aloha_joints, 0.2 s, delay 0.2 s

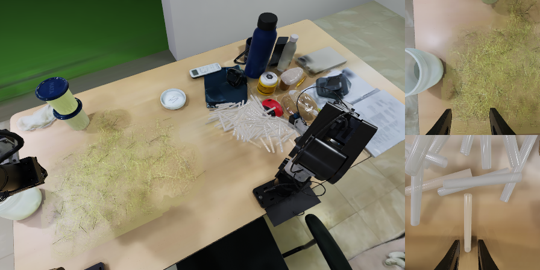R joints -66 69 30 -48 -7 -67, 88 -493 18, 14 0 -99, 2 -100 0, 23. L joints -11 69 68 -65 -4 -10, 265 308 202, 41 -1 -91, -1 -100 1, 46. Camera -107 -8 742, 48 -21 -85, -42 -91 -1
[-0.200, 1.196, 1.180, -1.134, -0.074, -0.171, 0.50, -1.144, 1.210, 0.522, -0.831, -0.125, -1.165, 0.25]

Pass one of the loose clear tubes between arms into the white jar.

[-0.200, 1.196, 1.180, -1.134, -0.074, -0.171, 0.50, -1.145, 1.225, 0.521, -0.830, -0.124, -1.166, 0.22]
